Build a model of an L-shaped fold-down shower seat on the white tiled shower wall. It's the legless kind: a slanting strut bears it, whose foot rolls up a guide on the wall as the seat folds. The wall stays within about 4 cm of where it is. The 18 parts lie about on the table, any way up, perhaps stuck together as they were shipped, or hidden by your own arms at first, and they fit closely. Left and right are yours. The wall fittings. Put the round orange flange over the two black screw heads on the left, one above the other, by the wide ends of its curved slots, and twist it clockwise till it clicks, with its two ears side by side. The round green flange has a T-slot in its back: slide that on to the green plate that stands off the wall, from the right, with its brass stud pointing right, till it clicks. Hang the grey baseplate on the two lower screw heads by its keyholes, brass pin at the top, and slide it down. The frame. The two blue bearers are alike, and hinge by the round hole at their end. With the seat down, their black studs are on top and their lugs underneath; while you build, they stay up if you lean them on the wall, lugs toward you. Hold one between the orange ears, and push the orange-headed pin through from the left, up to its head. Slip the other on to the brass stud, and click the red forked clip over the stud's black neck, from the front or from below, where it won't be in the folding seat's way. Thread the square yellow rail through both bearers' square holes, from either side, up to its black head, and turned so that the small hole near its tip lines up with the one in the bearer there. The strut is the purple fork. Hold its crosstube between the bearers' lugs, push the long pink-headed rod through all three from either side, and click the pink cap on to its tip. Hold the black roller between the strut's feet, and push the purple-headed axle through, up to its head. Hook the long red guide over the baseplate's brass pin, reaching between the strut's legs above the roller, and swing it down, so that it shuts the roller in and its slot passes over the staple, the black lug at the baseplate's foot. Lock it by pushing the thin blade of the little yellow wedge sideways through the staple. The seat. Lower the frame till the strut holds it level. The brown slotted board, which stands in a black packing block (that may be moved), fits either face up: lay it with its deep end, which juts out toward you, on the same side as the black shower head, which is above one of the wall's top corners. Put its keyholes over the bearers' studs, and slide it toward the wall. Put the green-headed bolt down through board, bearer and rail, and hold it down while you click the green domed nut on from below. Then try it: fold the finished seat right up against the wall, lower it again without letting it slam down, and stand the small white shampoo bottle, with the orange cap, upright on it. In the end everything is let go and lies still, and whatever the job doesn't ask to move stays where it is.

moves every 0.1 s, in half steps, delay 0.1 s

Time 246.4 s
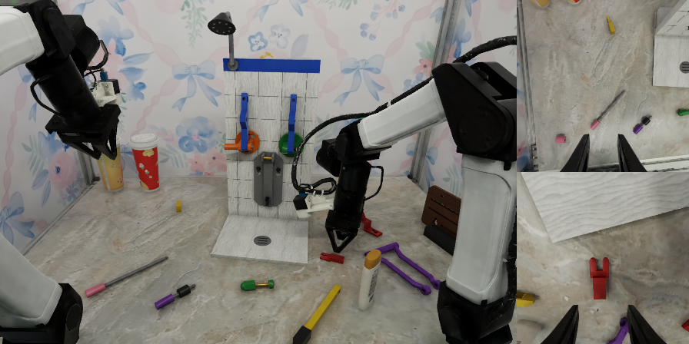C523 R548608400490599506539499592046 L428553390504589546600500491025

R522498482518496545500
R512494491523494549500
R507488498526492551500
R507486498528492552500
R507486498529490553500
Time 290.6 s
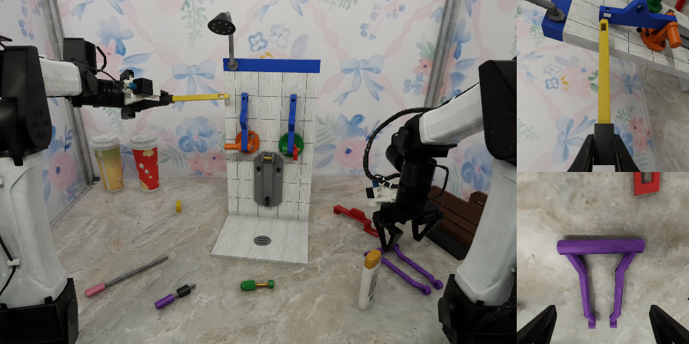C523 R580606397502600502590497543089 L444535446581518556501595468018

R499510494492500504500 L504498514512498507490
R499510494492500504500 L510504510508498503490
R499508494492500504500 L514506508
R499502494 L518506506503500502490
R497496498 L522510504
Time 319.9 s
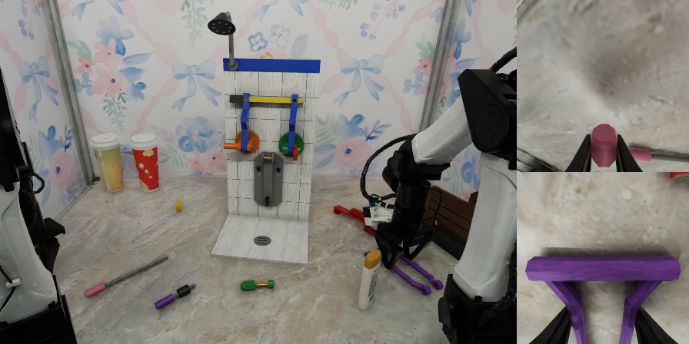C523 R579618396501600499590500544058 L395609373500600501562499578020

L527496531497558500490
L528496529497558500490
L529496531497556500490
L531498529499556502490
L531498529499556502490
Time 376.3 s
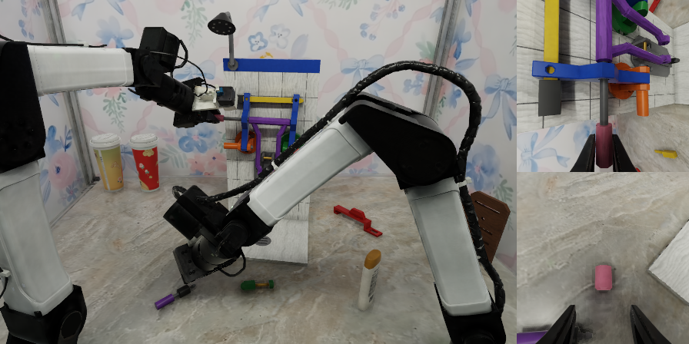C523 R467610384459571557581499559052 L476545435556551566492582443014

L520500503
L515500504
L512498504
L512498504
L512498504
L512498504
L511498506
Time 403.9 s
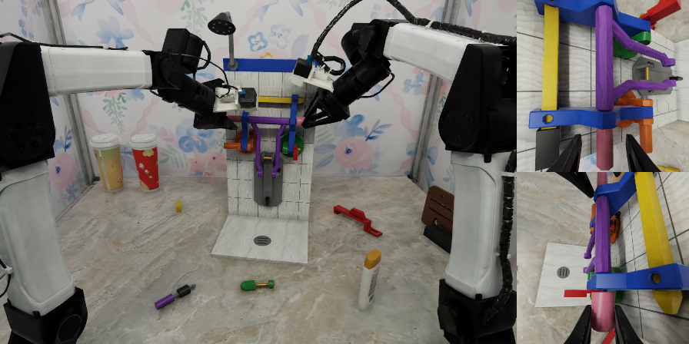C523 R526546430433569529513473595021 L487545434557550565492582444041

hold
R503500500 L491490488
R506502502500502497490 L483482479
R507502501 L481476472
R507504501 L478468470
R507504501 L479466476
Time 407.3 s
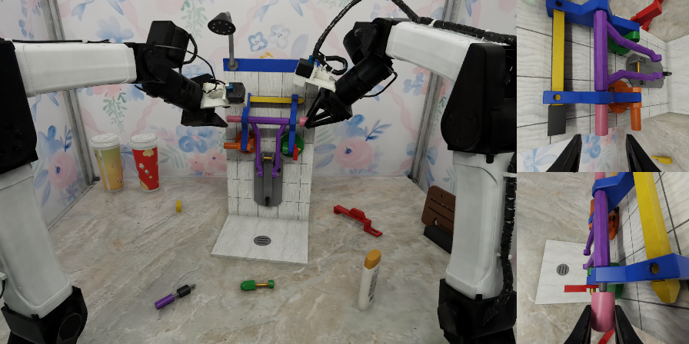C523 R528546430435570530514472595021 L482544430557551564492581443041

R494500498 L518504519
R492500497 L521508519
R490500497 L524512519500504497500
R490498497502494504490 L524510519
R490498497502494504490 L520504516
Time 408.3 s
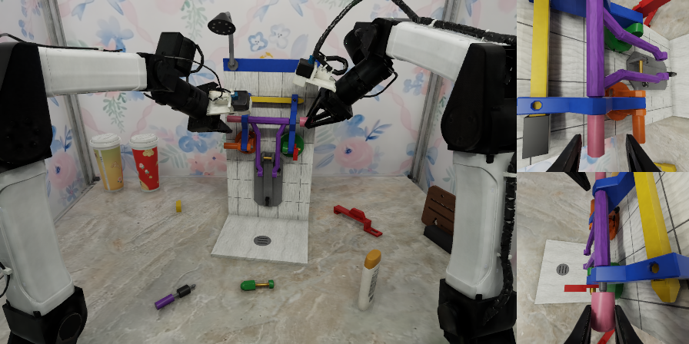C523 R528546429435570530514472595021 L484547434558551564491581442041

R491498498 L515488507
R492498497 L515490507
R492500497 L515490507
R492498497 L513490506
R494500498 L510492503
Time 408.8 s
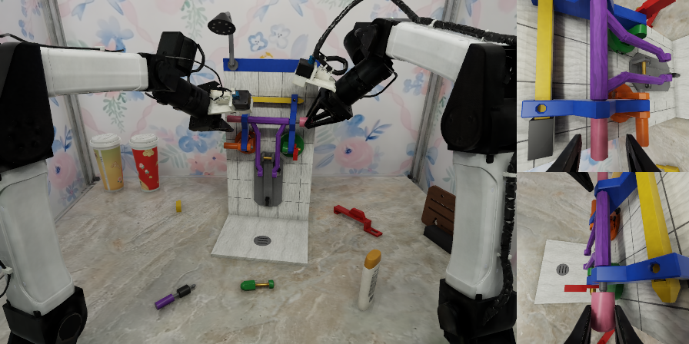C523 R528546429434569530513472595021 L485547435558550564491582443041

R494500498 L504494501
R494498498
R496498499
hold
hold
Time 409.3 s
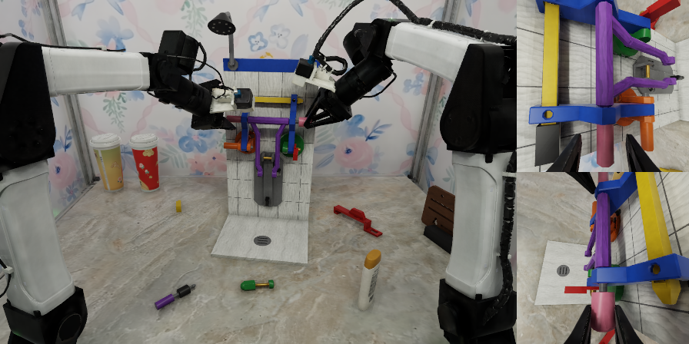C523 R527546430434569529513472595021 L486546435559549564492583444041

hold
hold
L500502500498500499466
L500502500498500499466
L500502500500500500484
L500500500500500500494
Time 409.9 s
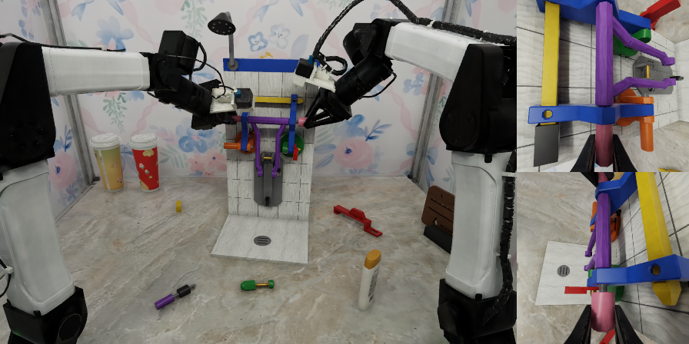C523 R527546430434569529513472595021 L486546435559549564492582444014

L500500500500500500494
L500500500500500500494
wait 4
R500500500
R497500500
hold
R496500502
R496500502
R494500501
R493500502
R492500501
R492500501
R493500502
R493500502
R493500502
R493500502
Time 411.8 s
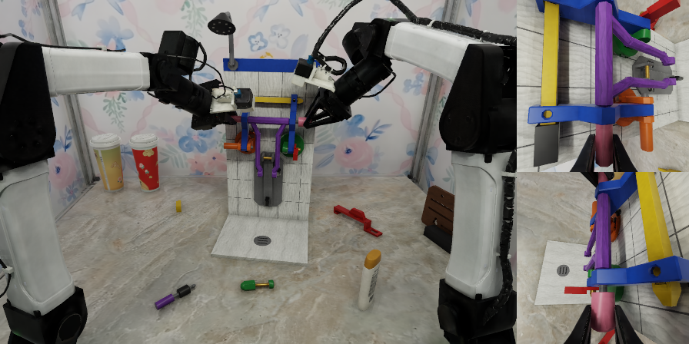C523 R527546430434569529513472595021 L486546435559549564492582444014

R494500501
R496500502
R496500502
R496500502
R496500502
R496498502
R496500502
R496500502
R496500502
R496498502
R496500502
R488494499503496505490 L505500497500502500490
R481490498504492508490 L511498496500504497490
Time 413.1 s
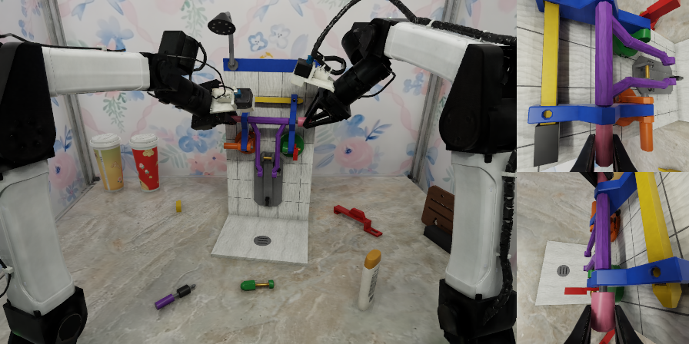C523 R527546430434569529513472595021 L486546435559549564492582444014

R477488497505492509490 L515496494500506497490
R472486496504490511490 L520496490501508496490
R470488497504490511490 L521496489501510496490
R478488496503492510490 L523496487501510496490
R479488494503494510490 L523494487501510496490
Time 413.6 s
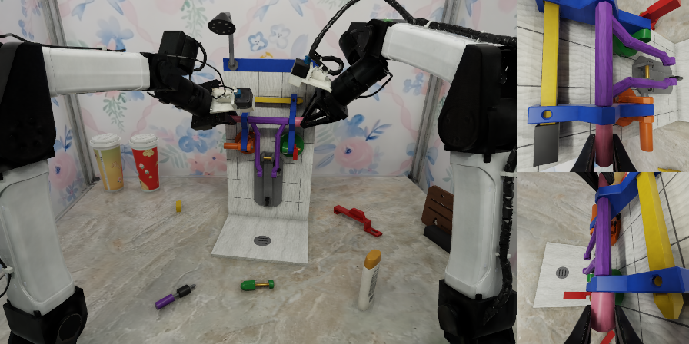C523 R525546430434569529512472595021 L486546435559549564492582443014

R481488495503494510490 L523494487501510496490
R485490496502494507490 L517496491500508497490
R491492498503496505490 L513496493500506497490
R494494498502498504490 L512496494
R498496499 L508498496501504498490
R503498500502500501490 L504498498500502500490
L504498498
L504498498
L504498498
L504498498
L504498498
L504498498
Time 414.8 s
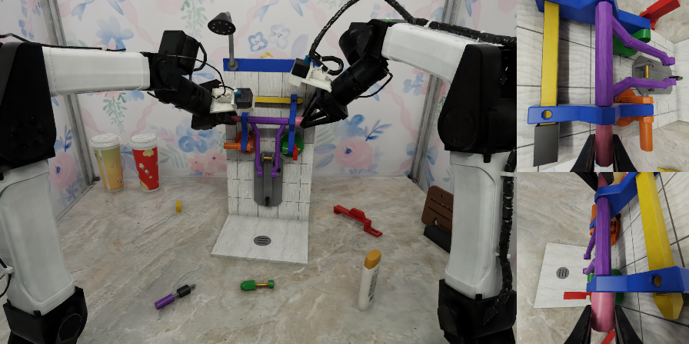C523 R525546430434569529513472595021 L486546435559550564492582443014

L504498498
L504498498
L504498498
L504498498
L504500498
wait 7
R503498500502500501520 L503500500501502498520
R501498498502500501520 L503498500501502498520
R501498498500500500514 L501500498500500500516
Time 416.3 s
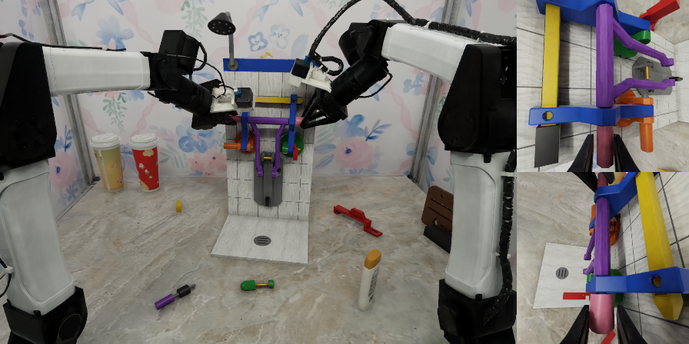C523 R525547431433568530513471595039 L488545434562548563492583445033

R505494494 L486510504498494503500
R503492492 L479512507496492505500
R503492492 L479512507496492505500
R505492494 L483512505496494505500
R504492495 L488512503496494505500
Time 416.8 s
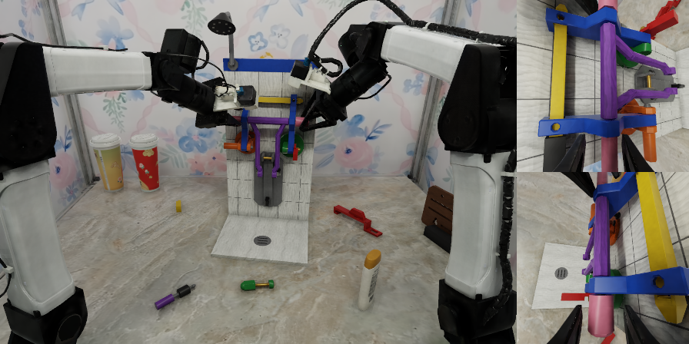C523 R525547430434569529513472595039 L489544434562547563492583445033

R502492497 L489510501498496503500
R501496498 L490508503
L493506502
L497506500
L500504497
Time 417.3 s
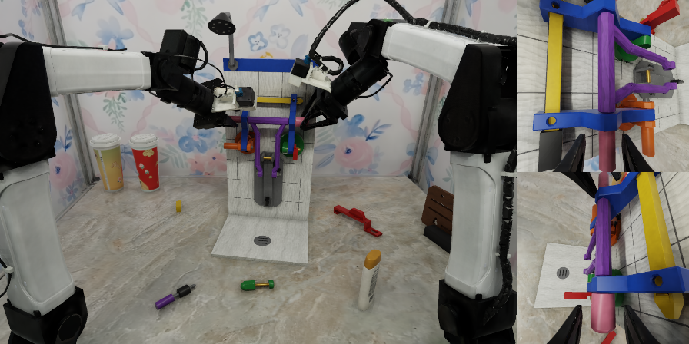C523 R525546430434569529513472595039 L487545435560549563492583444033

L501504498
L501504498
hold
hold
hold
hold
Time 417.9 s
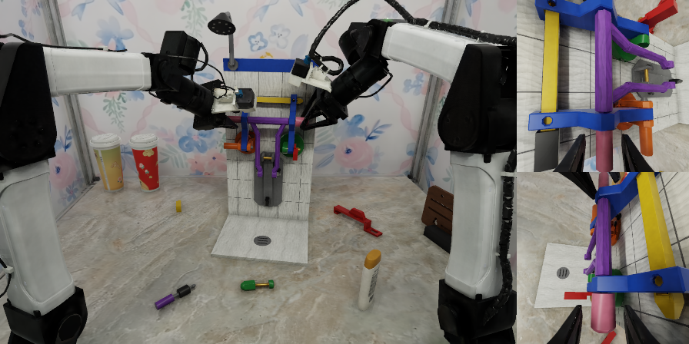C523 R525546430434569529513472595039 L487546435560549563492582444033

hold
R519482495 L481486488500498500500
R537466488 L462476478500496500500
R539466472502504504500 L452474460497492500516
R537478460501510506500 L452468445496492499516
R512512436501516508500 L468490437489488501508
R491524427507522511500 L479520440479482501500
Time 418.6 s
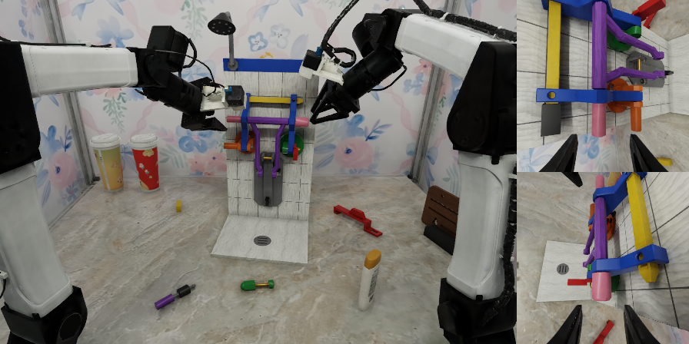C523 R531543425434568533517471594039 L480543429557551565493581442049

R483528441511526511500 L486540450475478503500
R476524453517532514500 L487554449469474504500
R477526464519538515500 L486552446469472504500
R484528472517538514500 L484538449473472502500
R484524472518542516500 L481536450473470502500
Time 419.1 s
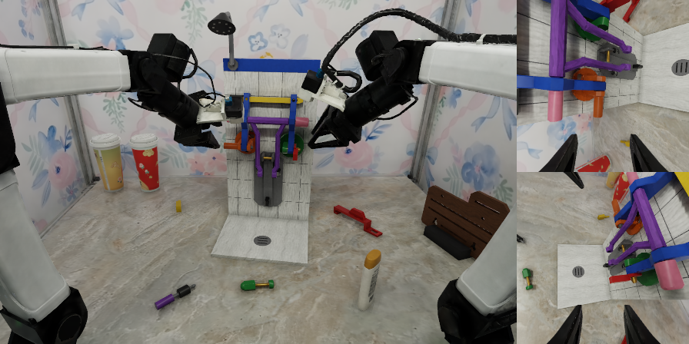C523 R527552407436563544530469590039 L477554419546565561498569428049

R487522472519546518500 L481538450473468502500
R488524473518542516500 L481540452473470502500
R492522471518544516500 L481542450473470502500
R494522472518548519500 L480544448473468502500
R497526472516546518500 L481538450476470501500
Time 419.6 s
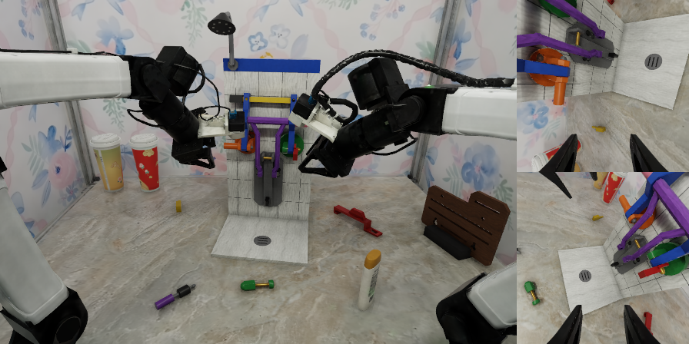C523 R522560395441555559547464581039 L474563411534576556508557418049

R498526470516550518500 L482540448473470502500
R501524473518554519500 L480542448473468502500
R503524474517552521500 L481540450475470503500
R509526472517554521500 L481542447473470505500
R512524471517558524500 L479542446473468505500
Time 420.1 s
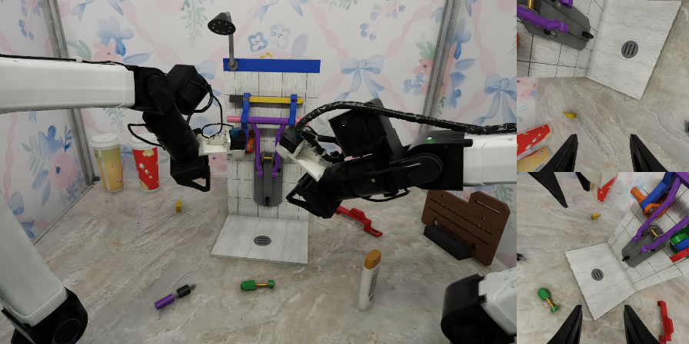C523 R517569383449548571561462569039 L472573402524585546520543412049

R511520470517554524500 L481538450475470503500
R512528469517556524500 L479544446473470505500
R516532467520560523500 L480544444472468503500
R516530467518556522500 L484542446473472505500
R519526502518550522500 L482548442471468505500
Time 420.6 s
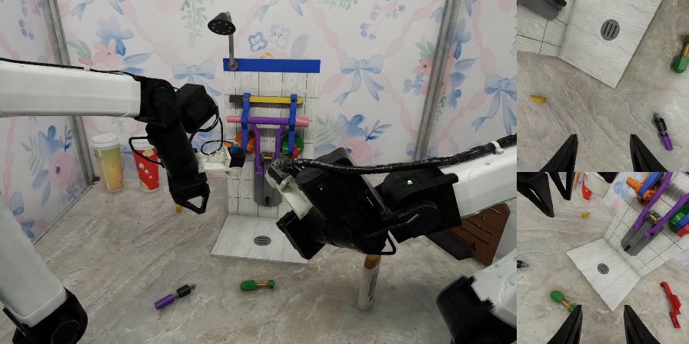C523 R513577370462540583575462553039 L469581393515593534533528410049

R518516535517544521500 L479556436467466507500
R518500539515532520500 L482548448472472506500
R516498528512522514500 L483552444471470508500
R516496515510516510500 L483556441468468508500
R517498511509512507500 L486546446472474506500
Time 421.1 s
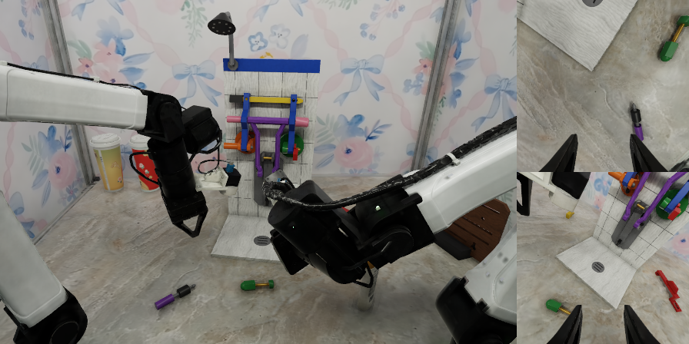C523 R513579373471535589584465541039 L466591384507597522547516413049

R517500511508512503500 L486546446471474508500
R518502509508512503500 L488542447472476506500
R517502508506510502500 L489544446472476506500
R513504506504506501500 L489534456476482504500
R508502503 L493528467482486504500
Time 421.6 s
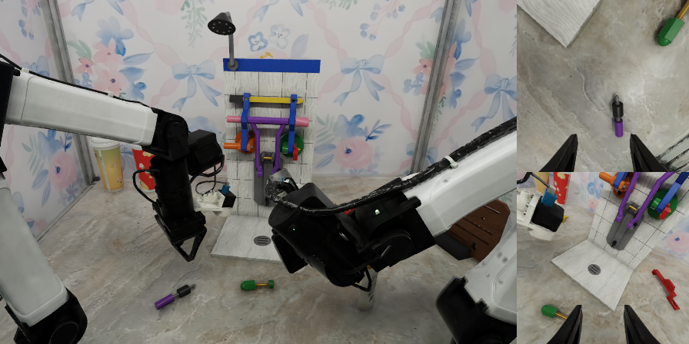C523 R514579374474531592587466536039 L464599376502600508559505419049

L497526475488490503500
L496528479490492503500
L498526483490494503500
L501522486493494502500
L501520488494496501500
